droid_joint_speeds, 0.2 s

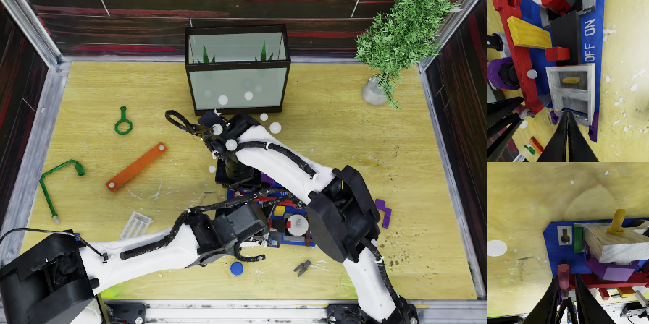R joints 44 130 110 -73 -1 49, 302 -6 60, -5 -3 -100, -9 -100 4, 23. L joints -63 97 54 -24 -17 43, 213 4 47, 42 -19 -89, -88 16 -45, 0. Camera 4 -5 857, 42 -1 -91, 0 -100 1

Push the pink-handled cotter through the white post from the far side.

[0.01, 0.01, 0.02, -0.02, 0.01, 0.00, 0.75, 0.01, 0.00, 0.00, 0.00, 0.01, 0.01, 1.00]
